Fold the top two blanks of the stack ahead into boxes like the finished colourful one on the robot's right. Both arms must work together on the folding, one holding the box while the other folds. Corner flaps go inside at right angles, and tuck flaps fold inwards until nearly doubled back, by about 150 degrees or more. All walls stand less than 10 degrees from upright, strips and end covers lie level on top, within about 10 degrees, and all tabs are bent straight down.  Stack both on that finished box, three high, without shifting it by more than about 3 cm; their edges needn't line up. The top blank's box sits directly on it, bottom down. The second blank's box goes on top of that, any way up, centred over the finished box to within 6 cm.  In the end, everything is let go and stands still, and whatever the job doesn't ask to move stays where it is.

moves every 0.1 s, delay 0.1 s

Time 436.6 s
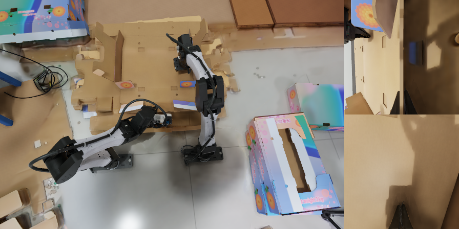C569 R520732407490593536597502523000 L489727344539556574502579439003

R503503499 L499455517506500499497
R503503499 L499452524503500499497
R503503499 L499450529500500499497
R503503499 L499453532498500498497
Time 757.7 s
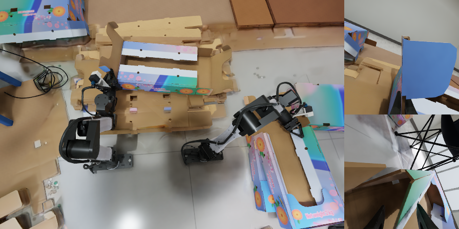C569 R660721306566524429476417449042 L435698380499484599591459494003

R498496499494496505495
R498490500491494505495
R496486499488493506493
R494482499485493508495
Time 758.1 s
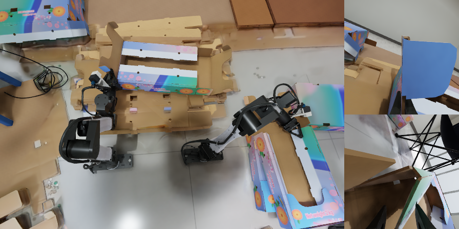C569 R659723306568522430478415452037 L435698380499484599591459494003

R494478499483494509494
R495477500481494509500
R495477499479495510494
R495478499478495511495
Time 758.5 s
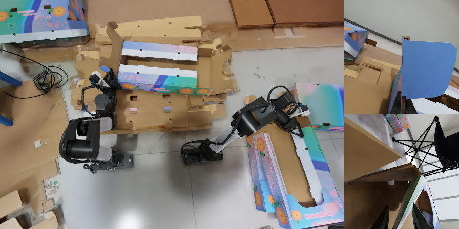C569 R659720305571514431483409463029 L435698380499484599591459494003

R496480500478496512495
R497482501479496512500
R498484502480496512500
R499488503480496512500
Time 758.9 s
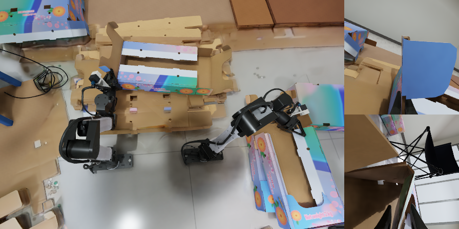C569 R658714304572506431487403479024 L435698380499484599591459494003

R500491503480497514500
R502496504480497517500
R502501504485497514500
R502501505491497509500
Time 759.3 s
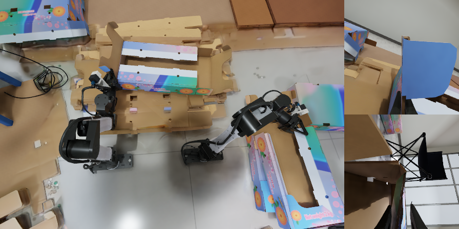C569 R657711304573502431497400494024 L435698380499484599591459494003

R502501505495497505476
R502501505497497503476
R502501504497498503491
R502501505497498503492
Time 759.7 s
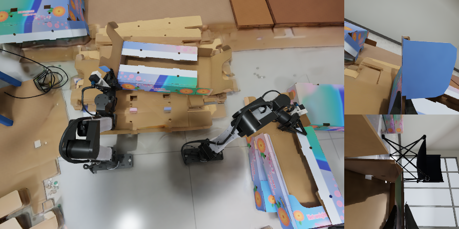C569 R657711304573502431501400498009 L435698380499484599591459494003

R503501504498498503492
R502501503498498502492
R502500503
R502499502
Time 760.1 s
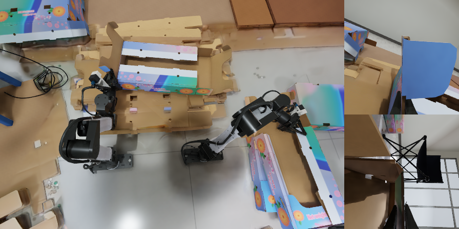C569 R657711304573502431502400500009 L435698380499484599591459494003

R502500502
R502500502
R501500502
hold
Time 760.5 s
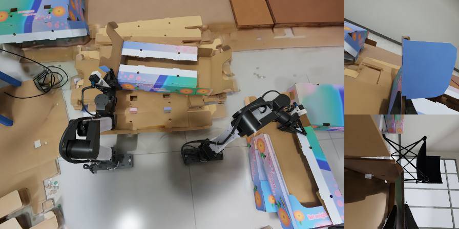C569 R657711304573502432503400500009 L435698380499484599591459494003

hold
hold
hold
R501500501500499500514
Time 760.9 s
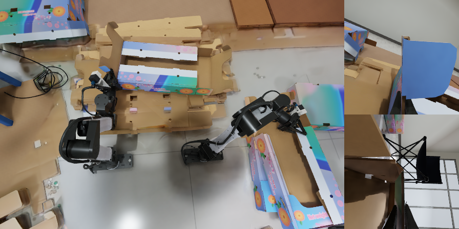C569 R657711304573502432503400501009 L435698380499484599591459494003

R501500501501499500506
hold
R500498500
R499497499503501497500
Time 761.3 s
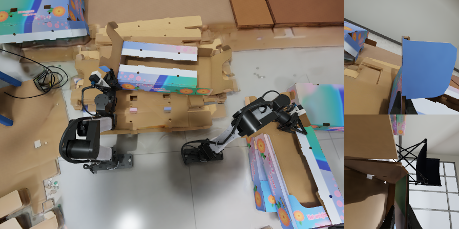C569 R658712305574502433506400503015 L435698380499484599591459494003

R499497499502501497500
R499497499
R499497499501501499507
R499498499501501499507
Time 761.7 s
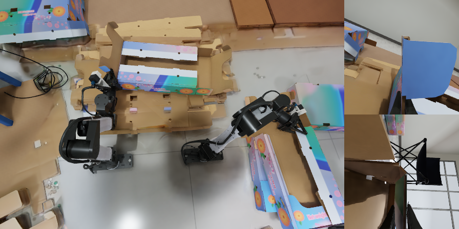C569 R658712305574502433504400501016 L435698380499484599591459494003

R499498499
R500497500
R500497500
R500497500
R500497500
R500497500
R493497506
R487497512
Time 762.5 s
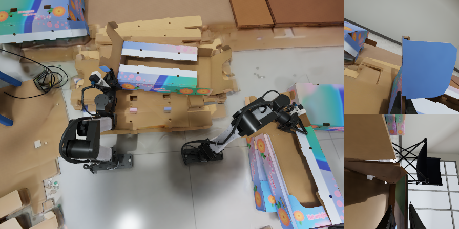C569 R658712305574502433504400501021 L435698380499484599591459494003

R482497516
R479497514
R476497512
R475499510
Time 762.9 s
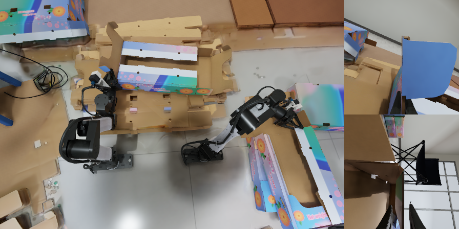C569 R654711312575502434502400500021 L435698380499484599591459494003

R479490504506499503500
R483479498513496504500
R490456495532497491506
R498445500544498482506
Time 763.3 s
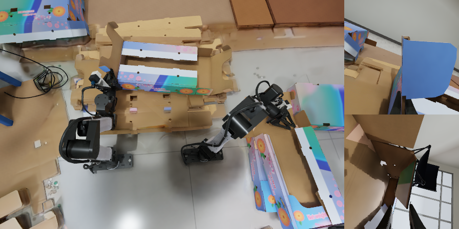C569 R646710313575511435522403508022 L435698380499484599591459494003

R499457491542503485505
R499471483537508491500
R500481473531515494500
R501485468528520495500
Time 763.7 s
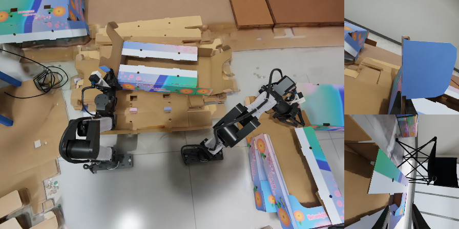C569 R644695309573528438517404477028 L435698380499484599591459494003

R502490465525522495500
R503497463522523497500
R503506461519521500500
R503509460517519500505
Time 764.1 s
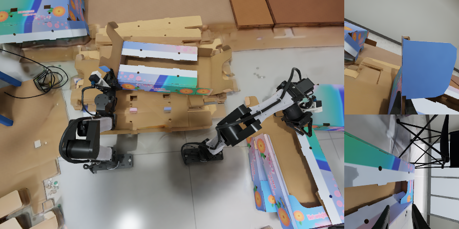C569 R643689296558542430508412454028 L435698380499484599591459494003

R502511470512514501500
R501514469509511504500
R502516466508510505500
R501515468506508505500
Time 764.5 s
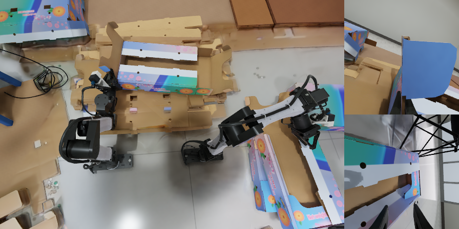C569 R643690285546551428498419442033 L435698380499484599591459494003

R501515467506508506500
R502515465506508507500
R502514469505507506500
R502515468505506507500
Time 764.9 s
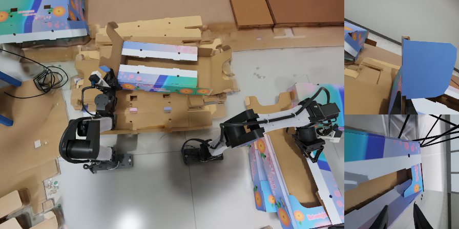C569 R643692273536557427493423436033 L435698380499484599591459494003

R502516466506507507500
R503514469506506506500
R502515467506506506500
R502515465507507507500
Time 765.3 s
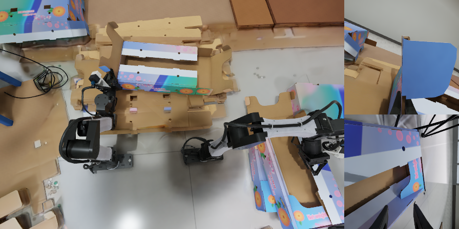C569 R643695262528563427489427433033 L435698380499484599591459494003

R502514469506506506500
R502516468506506507500
R500518466507506508500
R500516469506505507500
